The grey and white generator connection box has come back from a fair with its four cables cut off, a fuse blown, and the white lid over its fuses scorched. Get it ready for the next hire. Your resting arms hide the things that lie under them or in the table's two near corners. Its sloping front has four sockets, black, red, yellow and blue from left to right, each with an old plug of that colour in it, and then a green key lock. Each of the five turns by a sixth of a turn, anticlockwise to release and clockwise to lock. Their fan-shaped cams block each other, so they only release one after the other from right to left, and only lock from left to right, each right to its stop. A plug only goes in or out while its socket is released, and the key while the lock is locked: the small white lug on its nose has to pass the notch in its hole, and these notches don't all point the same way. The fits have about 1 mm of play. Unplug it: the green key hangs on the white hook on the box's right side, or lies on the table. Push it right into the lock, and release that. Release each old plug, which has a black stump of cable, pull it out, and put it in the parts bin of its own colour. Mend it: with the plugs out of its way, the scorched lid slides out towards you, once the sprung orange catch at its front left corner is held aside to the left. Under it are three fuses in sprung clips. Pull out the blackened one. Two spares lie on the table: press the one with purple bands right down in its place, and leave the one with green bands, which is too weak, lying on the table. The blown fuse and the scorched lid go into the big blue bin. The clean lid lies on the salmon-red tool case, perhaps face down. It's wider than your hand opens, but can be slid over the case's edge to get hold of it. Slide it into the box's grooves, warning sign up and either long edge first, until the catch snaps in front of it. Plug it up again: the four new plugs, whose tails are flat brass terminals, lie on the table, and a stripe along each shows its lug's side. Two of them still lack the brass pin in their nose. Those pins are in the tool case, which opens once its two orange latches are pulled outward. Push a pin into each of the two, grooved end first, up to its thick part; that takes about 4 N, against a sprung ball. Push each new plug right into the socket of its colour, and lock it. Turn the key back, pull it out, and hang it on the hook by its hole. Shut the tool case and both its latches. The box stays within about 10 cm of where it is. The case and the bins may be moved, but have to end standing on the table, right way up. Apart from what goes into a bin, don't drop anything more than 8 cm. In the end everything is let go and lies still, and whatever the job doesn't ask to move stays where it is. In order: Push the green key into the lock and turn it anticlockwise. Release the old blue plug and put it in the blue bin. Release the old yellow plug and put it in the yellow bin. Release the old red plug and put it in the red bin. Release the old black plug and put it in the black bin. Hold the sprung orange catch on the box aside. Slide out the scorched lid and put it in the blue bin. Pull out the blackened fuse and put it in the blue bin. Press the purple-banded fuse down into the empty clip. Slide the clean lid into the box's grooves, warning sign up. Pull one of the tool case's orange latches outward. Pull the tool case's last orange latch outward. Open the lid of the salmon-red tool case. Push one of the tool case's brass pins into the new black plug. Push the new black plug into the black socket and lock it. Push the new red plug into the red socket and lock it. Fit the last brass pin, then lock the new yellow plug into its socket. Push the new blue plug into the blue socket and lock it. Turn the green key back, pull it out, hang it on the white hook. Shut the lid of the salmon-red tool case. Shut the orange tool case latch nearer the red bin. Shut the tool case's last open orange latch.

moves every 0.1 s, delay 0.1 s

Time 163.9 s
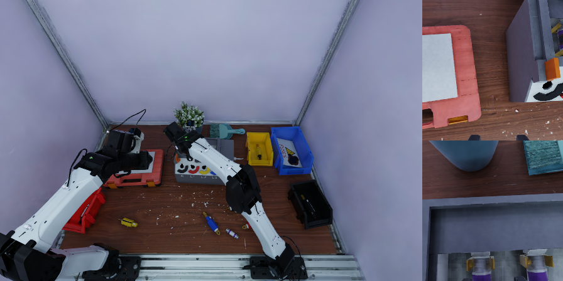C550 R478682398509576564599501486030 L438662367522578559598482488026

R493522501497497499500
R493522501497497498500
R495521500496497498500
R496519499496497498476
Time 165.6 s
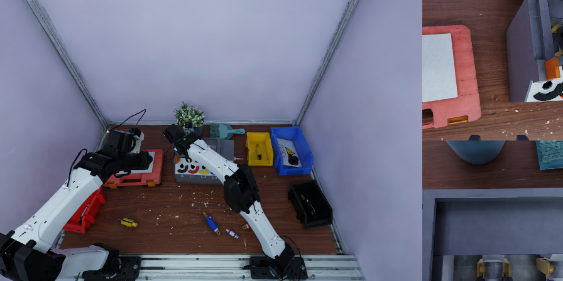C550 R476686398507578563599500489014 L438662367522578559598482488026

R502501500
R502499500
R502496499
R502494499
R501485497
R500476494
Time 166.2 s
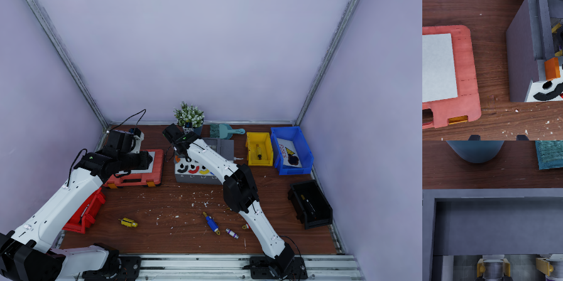C550 R476686398507578562599499489014 L438662367522578559598482488026

R509459486500500500490
R517443478500500500490
R530443485500500501490
R543443492500500500490
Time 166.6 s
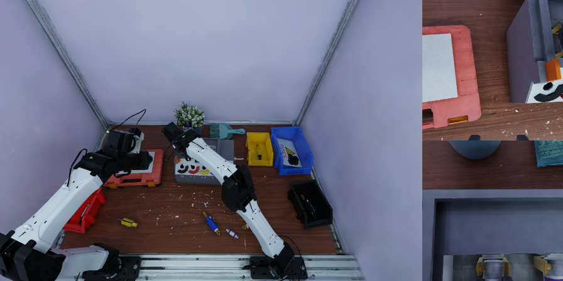C550 R476685398508580560599497490014 L438662367522578559598482488026

R554449500499500499490
R548458504
R538468509500498501490
R531475507499496501490
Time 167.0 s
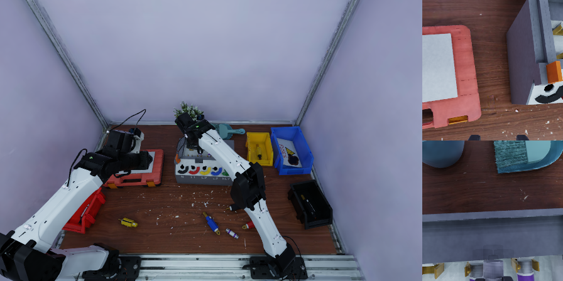C550 R492678400513582555599494486014 L438662367522578559598482488026

R532476508499495501490
R524473505501495502490
R528472507502495503490
R529469508502495503490
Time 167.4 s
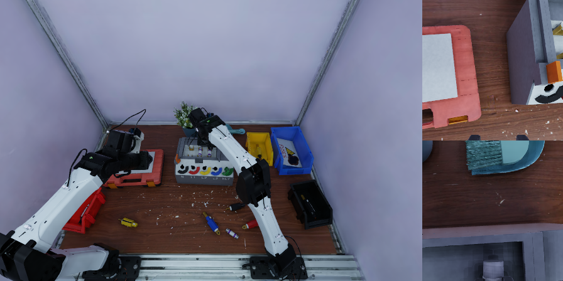C550 R503681403515586550599490487014 L438662367522578559598482488026

R533469511502495504490
R527469509504496503490
R540471511504498500490
R554472512504500497490
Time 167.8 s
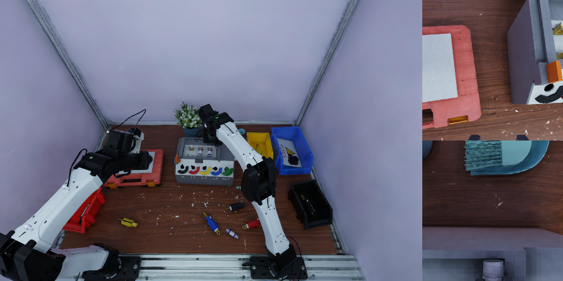C550 R506681406506588547600496494014 L438662367522578559598482488026

R566474514503501496490
R564474513504504494490
R569477513504505492490
R569482512504504492490
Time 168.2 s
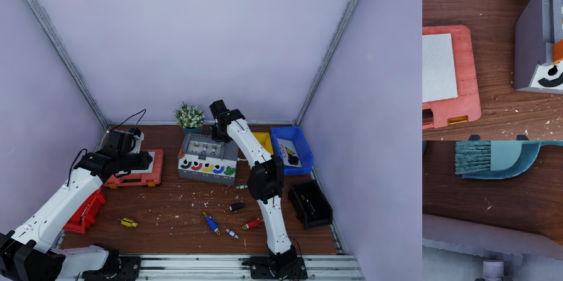C550 R515679408501589545600501497014 L438662367522578559598482488026

R570486510502502492490
R546485504502499496490
R531476501505496499490
R526477498504493501490
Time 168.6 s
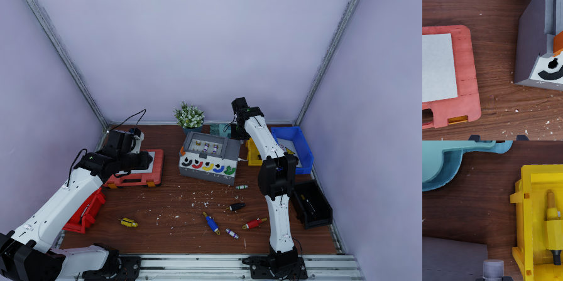C550 R538682412511591541599493490014 L438662367522578559598482488026

R531474500505493502490
R526467503508495503490
R528464503509495503490
R526465501509494503490
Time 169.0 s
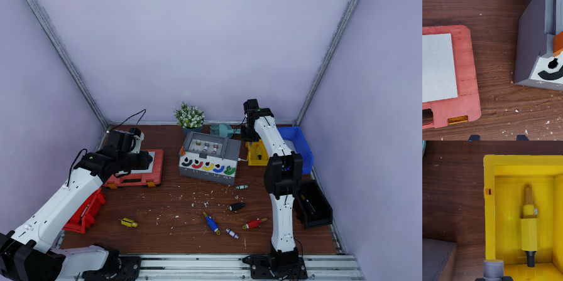C550 R549686411511593536599492492014 L438662367522578559598482488026

R530467500509493504490
R523467500509494503490
R526467500510494503490
R526466499510493503490
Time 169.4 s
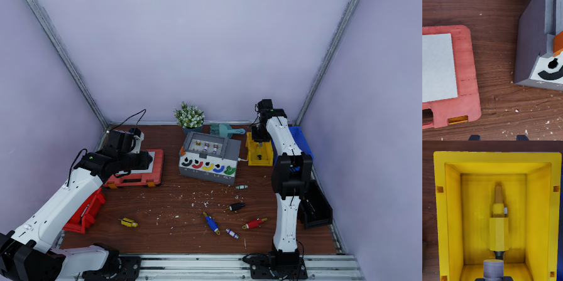C550 R561686411508593535600494493014 L438662367522578559598482488026

R530467497510492503490
R522466499510494502490
R524467497511494502490
R524468495511493502490
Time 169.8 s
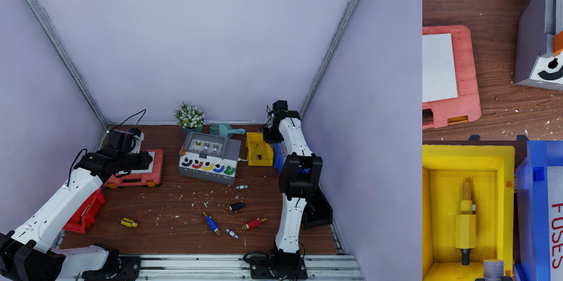C550 R572687409506593535600496494014 L438662367522578559598482488026

R528468492511492502490
R522466496512494502490
R524468498512494501490
R528472497512494500490
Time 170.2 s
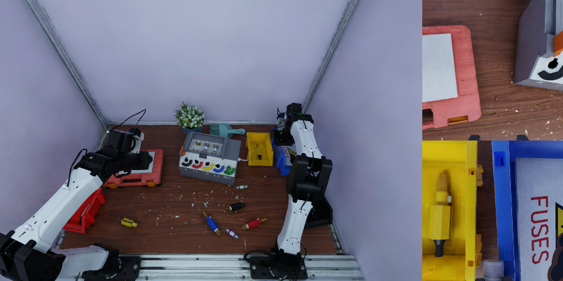C550 R582687406502593537600500497014 L438662367522578559598482488026

R534476495511494500490
R525476495510494500490
R520484502510494499490
R515491509511493499490
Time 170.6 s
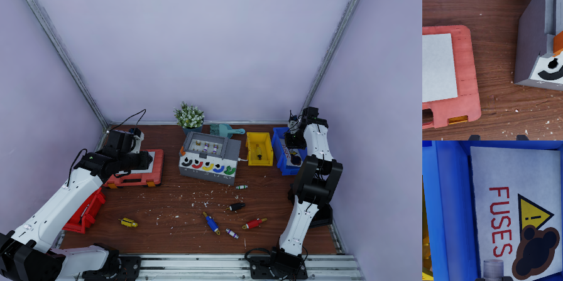C550 R595688403501592538600500496014 L438662367522578559598482488026

R512497512511493500490
R506506515510494500490
R502512517509495500490
R494514518507495500490
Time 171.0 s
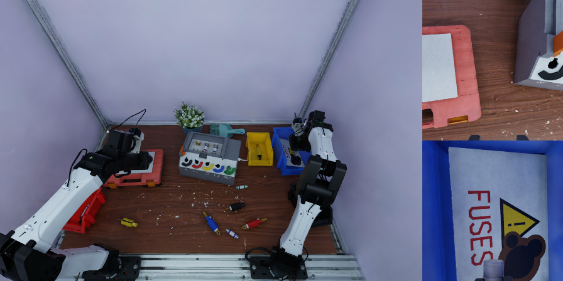C550 R600692404500591542600500499014 L438662367522578559598482488026

R492504516507495500490
R492498516508495500490
R491495515508496500490
R490497514507496500490
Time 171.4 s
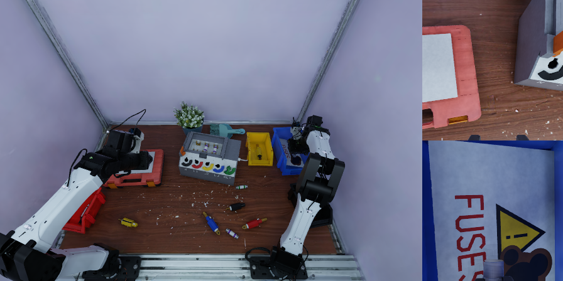C550 R601700406500591542600500500014 L438662367522578559598482488026

R490499512506496500490
R489497511506496500490
R490495511506496500490
R490494511506496500490
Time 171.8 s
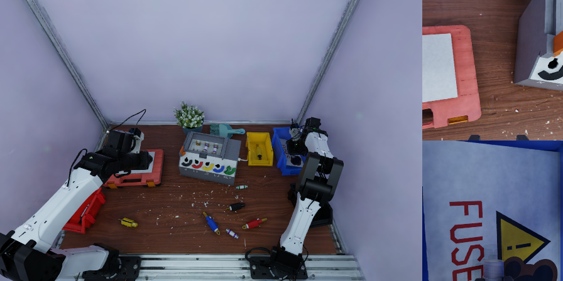C550 R601703407500591542600500500014 L438662367522578559598482488026

R490495511506496500490
R490494510506496500490
R490491509506496500490
R490488509506497500490
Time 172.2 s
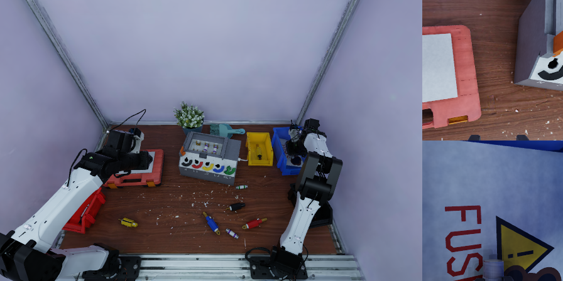C550 R601705408500590543600500500014 L438662367522578559598482488026

R490487508505497500490
R490487507505497500490
R490487507505497500490
R491488506505497501490
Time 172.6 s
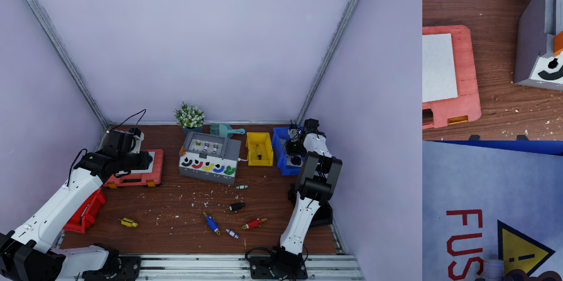C550 R600705409500590544600500501014 L438662367522578559598482488026

R493489504504497501490
R495489502503498501490
R497489501
R498489500
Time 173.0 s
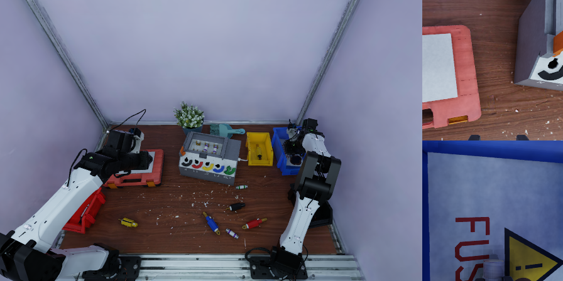C550 R599705410498589546600501503014 L438662367522578559598482488026

R500490500
R501494499
R503497499
R502500499
